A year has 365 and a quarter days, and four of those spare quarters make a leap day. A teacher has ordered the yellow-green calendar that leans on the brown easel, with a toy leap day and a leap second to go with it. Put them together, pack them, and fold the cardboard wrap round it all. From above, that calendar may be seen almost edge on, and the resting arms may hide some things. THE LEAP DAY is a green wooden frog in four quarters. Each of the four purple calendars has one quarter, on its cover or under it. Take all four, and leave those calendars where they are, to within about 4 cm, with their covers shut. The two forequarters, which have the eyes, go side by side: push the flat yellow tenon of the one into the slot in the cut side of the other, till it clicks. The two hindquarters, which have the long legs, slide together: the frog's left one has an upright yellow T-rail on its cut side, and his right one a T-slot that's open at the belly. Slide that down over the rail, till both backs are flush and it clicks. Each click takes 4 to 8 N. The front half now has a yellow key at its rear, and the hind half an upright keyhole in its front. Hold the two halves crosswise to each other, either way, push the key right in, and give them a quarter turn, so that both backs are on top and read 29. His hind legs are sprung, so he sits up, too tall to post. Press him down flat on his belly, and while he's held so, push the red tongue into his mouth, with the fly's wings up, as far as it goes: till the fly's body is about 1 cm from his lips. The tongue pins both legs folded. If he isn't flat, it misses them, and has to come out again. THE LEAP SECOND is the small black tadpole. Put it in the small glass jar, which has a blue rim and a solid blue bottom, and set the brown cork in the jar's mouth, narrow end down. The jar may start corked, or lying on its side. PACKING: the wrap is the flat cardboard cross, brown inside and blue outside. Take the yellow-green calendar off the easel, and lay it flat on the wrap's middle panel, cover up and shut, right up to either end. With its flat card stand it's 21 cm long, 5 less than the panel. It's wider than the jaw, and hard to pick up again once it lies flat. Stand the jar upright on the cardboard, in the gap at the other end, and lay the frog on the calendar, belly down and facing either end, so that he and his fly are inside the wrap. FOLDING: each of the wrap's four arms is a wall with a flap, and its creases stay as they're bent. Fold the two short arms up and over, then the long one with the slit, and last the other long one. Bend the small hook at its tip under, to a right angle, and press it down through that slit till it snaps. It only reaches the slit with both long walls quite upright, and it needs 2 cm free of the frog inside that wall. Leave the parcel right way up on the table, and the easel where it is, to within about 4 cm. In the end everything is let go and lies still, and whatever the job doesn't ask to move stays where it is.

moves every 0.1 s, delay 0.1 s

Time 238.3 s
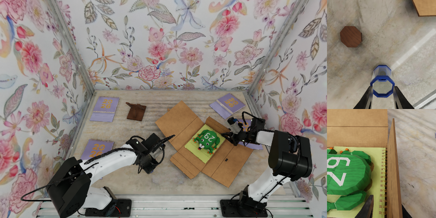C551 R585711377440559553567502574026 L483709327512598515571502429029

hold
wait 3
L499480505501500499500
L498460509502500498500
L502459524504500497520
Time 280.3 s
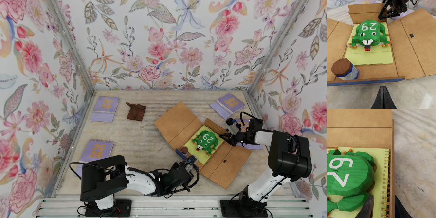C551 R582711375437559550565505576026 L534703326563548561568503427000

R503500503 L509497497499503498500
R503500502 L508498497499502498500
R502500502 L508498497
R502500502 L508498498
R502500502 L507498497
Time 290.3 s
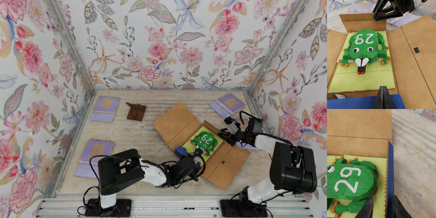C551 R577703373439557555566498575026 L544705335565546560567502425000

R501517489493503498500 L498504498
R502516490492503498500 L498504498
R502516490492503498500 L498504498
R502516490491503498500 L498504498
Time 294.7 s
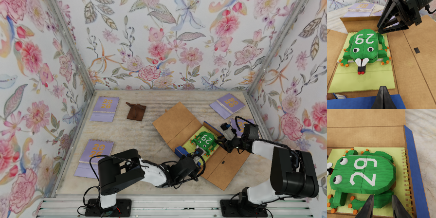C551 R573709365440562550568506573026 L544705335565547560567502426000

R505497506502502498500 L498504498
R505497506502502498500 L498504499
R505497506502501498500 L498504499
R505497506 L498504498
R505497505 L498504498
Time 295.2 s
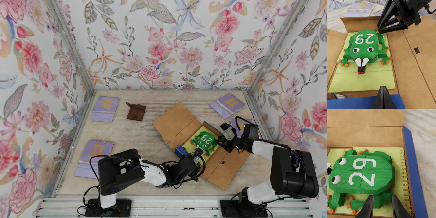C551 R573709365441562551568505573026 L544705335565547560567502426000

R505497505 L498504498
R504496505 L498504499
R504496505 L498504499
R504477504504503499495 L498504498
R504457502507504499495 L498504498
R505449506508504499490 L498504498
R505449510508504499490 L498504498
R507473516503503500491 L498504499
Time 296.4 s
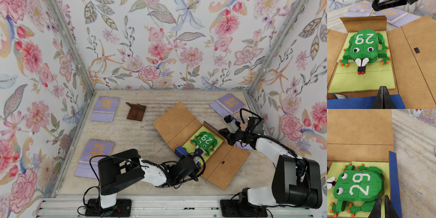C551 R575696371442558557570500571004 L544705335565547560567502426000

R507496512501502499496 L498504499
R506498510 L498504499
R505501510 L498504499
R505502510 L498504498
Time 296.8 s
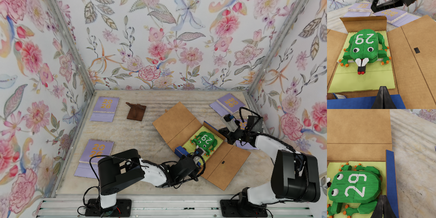C551 R575698372442559556570502571000 L544705335565547560567502426000

R505503510501501499500 L498504498
R505501509501501499505 L498504498
R504499508 L498504499
R504494508503501499500 L498504499
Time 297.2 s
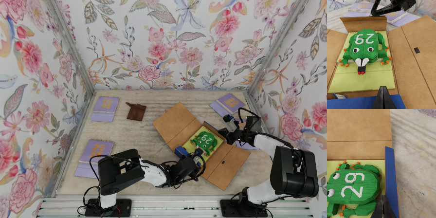C551 R575701373442560555570504571000 L544705335565547560567502426000

R505493508504502498500 L498504498
R505493508504501498500 L498504498
R504493508503501498500 L498504498
R504494507503501499500 L498504499
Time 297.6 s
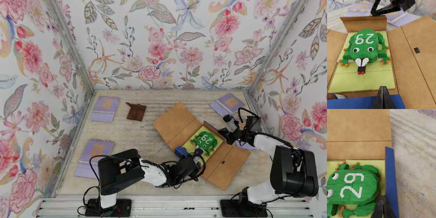C551 R575701373442560555570503571000 L544705335565547560567502426000

R504494507503502499500 L498504499
R504494507503501499500 L498504498
R504494506502501499500 L498504498
R504495506 L498504498
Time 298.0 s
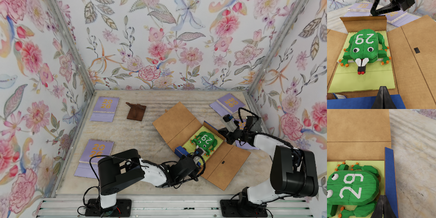C551 R575701374442560555570503571000 L544705335565547560567502426000

R504495506 L498504499
R504495506 L498504499
R504495506 L498504498
R504494506 L498504498
R504495505 L498504498
R503497503 L498504498
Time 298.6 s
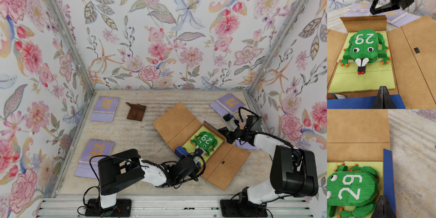C551 R576700375442559556570502571000 L544705335565547560567502426000

R502499501 L498504499
R502499501 L498504499
R502499501 L498504498
R502500501 L498504498
R502500501 L498504498
L498504499
L498504499
L498504498
R503501503 L498504498
R505502505501501499500 L498504498
R503510499497501499500 L498504499
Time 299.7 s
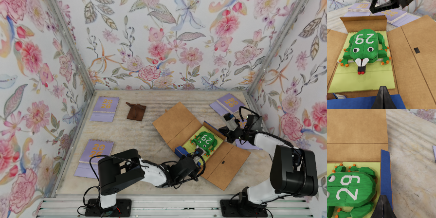C551 R577699376443559557571501570000 L544705335565547560567502426000

R501516492495501499500 L498504499
R499518489494500499500 L498504499
R499516488494500500500 L498504498
R495518486494500500500 L498504498
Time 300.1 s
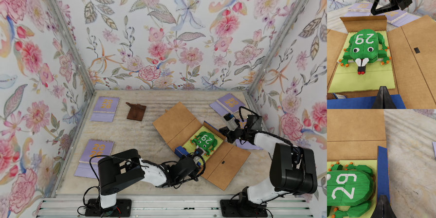C551 R578701376444561556572502569000 L544705335565547560567502426000

R493518485494499500500 L498504498
R491520484493499501500 L498504499
R492519484493500501500 L498504499
R492521484493500501500 L498504498
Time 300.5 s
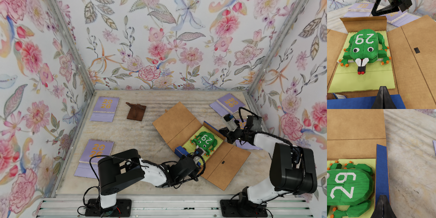C551 R578702376445561557572502569000 L544705335565547560567502426000

R491522483493500501500 L498504498
R492521484493499501500 L498504498
R492521486494499500500 L498504499
R493520487494499500500 L498504499
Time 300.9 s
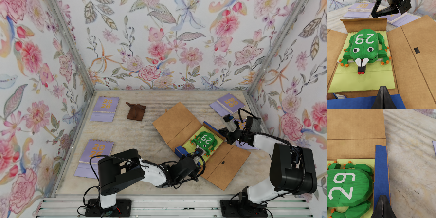C551 R578703376445560558573501569000 L544705335565547560567502426000

R493520488495499500500 L498504498
R494519489495499501500 L498504498
R494518489495499501500 L498504498
R494518488494499501500 L498504499
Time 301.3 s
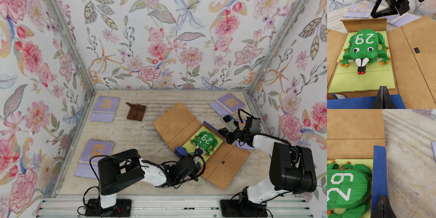C551 R578704376445559559573499569000 L544705335565547560567502426000

R493517487494499501500 L498504499
R493517486494499501500 L498504498
R493517486493499501500 L498504498
R493517486493499501500 L498504498
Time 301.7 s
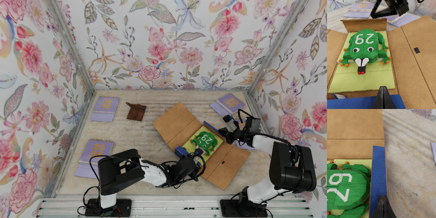C551 R578704377445559559573498569000 L544705335565547560567502426000

R493517486493499501500 L498504499
R493517486493499501500 L498504499
R493517486493499501500 L498504498
R493517485493499501500 L498504498
R493517486493499501500 L498504498
R494516486493499501500 L498504499
R493517485492499501500 L498504499
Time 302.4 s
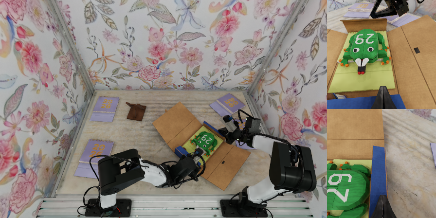C551 R578704377446559560573497569000 L544705335565547560567502426000

R493516485492499501500 L498504499
R500496493497500501500 L498504498
R505476501501501500500 L498504498
R501473500496500493500 L498504498
R496471501493498487500 L498504499
R496482499489498484500 L498504499
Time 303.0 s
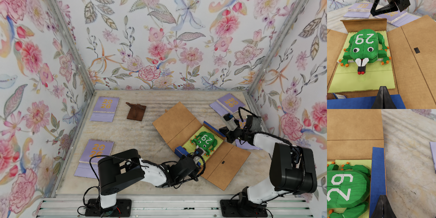C551 R578701378447562558573498568000 L544705335565547560567502426000

R495498493484498484500 L498504498
R500507487481500484500 L498504498
R501509487479500483500 L498504498
R501507488479501483500 L498504498
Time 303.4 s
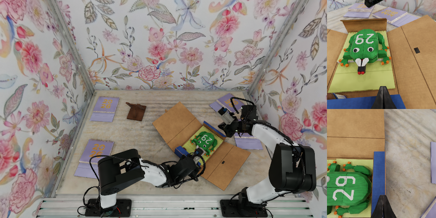C551 R576697378456576548571496570000 L544705335565547560567502426000

R501504488478502483500 L498504499
R502503487478502482500 L498504499
R503503486478502482500 L498504498
R503504485480502483500 L498504498
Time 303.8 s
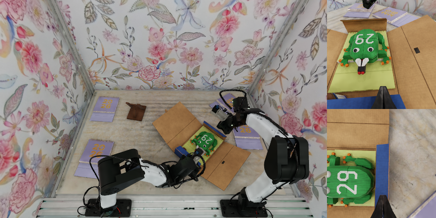C551 R575698378470590532570497572000 L544705335565547560567502426000

R504504485482502485500 L498504498
R504507486485502488500 L498504499
R504507488489502491500 L498504499
R504508490492502493500 L498504498
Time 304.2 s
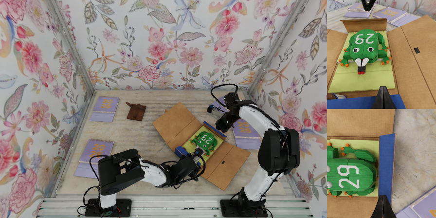C551 R575700376483597518570499572000 L544705335565547560567502426000

R502507493493501494500 L498504498
R501506496494501495500 L498504498
R500503498496501496500 L498504499
R500500498498501497500 L498504499
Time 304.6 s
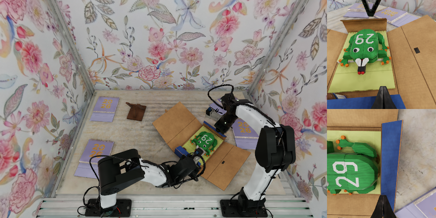C551 R575703374489599511570500571000 L544705335565547560567502426000

R500497498 L498504498
R500497499 L498504498
R500497499 L498504498
R499497499 L498504499
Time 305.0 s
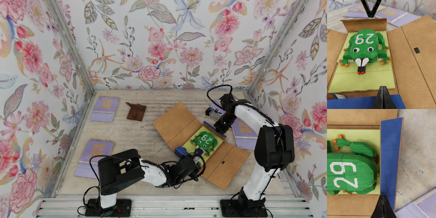C551 R575703374491599510571499571000 L544705335565547560567502426000

R499497499 L498504498
R499497499 L498504498
R499496499 L498504498
R499496499 L498504499
R499497500 L498504499
R499497500 L498504498
R499497500 L498504498
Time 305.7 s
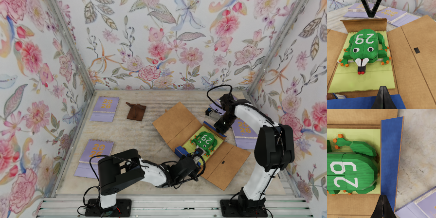C551 R575703374491599510571499571000 L544705335565547560567502426000

R499497500 L498504498
R499497500 L498504499
R499497500 L498504499
R499497500 L498504498
R500498500 L498504498
L498504498
L498504499
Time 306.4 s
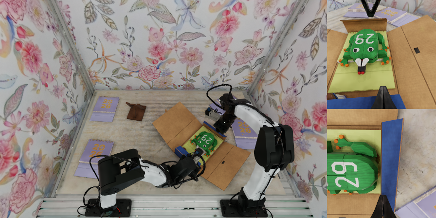C551 R575703374491599510571499571000 L544705335565547560567502426000

L498504499
R500504499 L498504498
R500508499 L498504498
R500510498 L498504498
R500513496 L498504499
R500514495498500500500 L498504499
R500514495 L498504498
R500516496 L498504498
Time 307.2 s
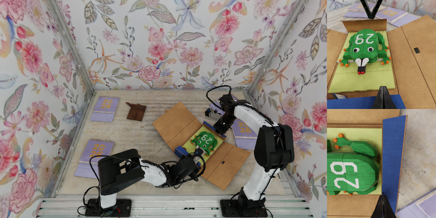C551 R575704373491599509571500571000 L544705335565547560567502426000

R501518495 L498504498
R502516496 L498504499
R502513497 L498504499
R502511497 L498504498
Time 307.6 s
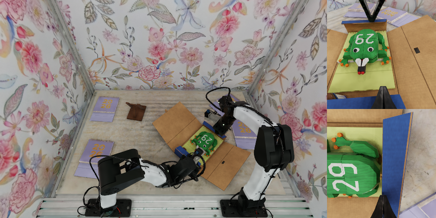C551 R575706373491599509570500571000 L544705335565547560567502426000

R502511497 L498504498
R502511497 L498504498
R502511497 L498504499
R502511497 L498504499
R502509497 L498504498
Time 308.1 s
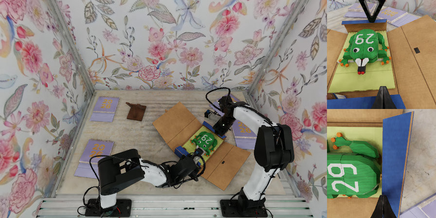C551 R575707373491599510570500571000 L544705335565547560567502426000

R501507497 L498504498
R501505497 L498504498
R501505497 L498504499
R501505497 L498504499
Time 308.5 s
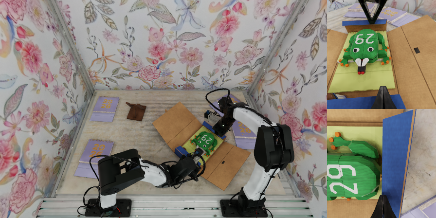C551 R575708373491599510570500571000 L544705335565547560567502426000

R501505497 L498504498
R501505497 L498504498
R501504497 L498504498
R501504497 L498504499
R500503497 L498504499
R500502497 L498504498
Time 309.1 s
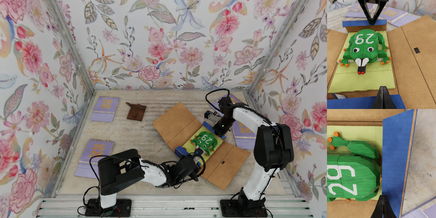C551 R575708373491599510570500571000 L544705335565547560567502426000

R500502497 L498504498
R501502497 L498504498
R501502497 L498504499
R501502497 L498504499
R500502497 L498504498
R500502497 L498504498
R500502497 L498504498
R501502497 L498504498
R501502497 L498504498
R501480498500500500500 L496486500
R500459500503500501500 L494469503500499501500
R510446489505501505500 L487456513500499502500
R519438479509501508500 L484445525501499501500
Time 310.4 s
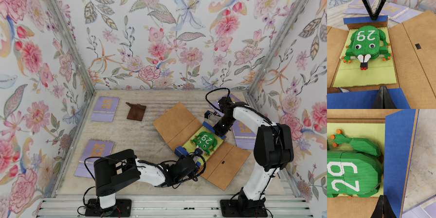C551 R575706372491599508571501571000 L541705334562552559567504426000

R523441469511501510500 L487438536502499498500
R520450465512499511500 L493434537504501495500
R514460466511497511500 L496438534505503495500
R506472477508496509500 L502449523505504494500
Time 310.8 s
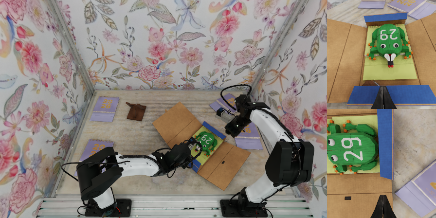C551 R584692364485598517574500567000 L531697344553561560570508429000

R507476479511497509500 L502448525506504494500
R510478477513497510500 L501445529506504494500
R515477472516498511500 L497437539507502494500
R510474484516497508500 L503439532509502491500
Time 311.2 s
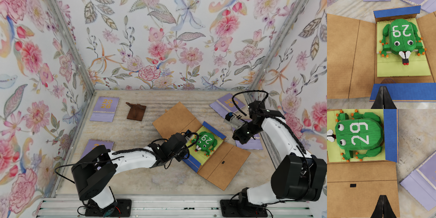C551 R590690354479595521576503565000 L524695351547567557570511429000

R508481485517495508500 L502445532509503493500
R509489482517495509500 L499452534507504496500
R516494475518497510500 L497452542507503498500
R516495477520496508500 L494452548508502499500
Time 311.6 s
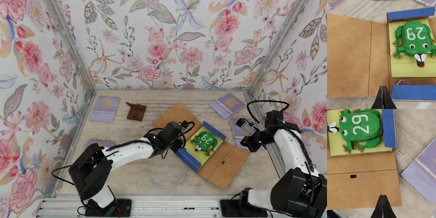C551 R597689346472591530578503563000 L518690359542570557570514430000

R513498481521494507500 L494459546507503500500
R511503482520493507500 L493463545507503501500
R506498491517493505500 L500464535508503498500
R506501493517493504500 L500465536508503499500
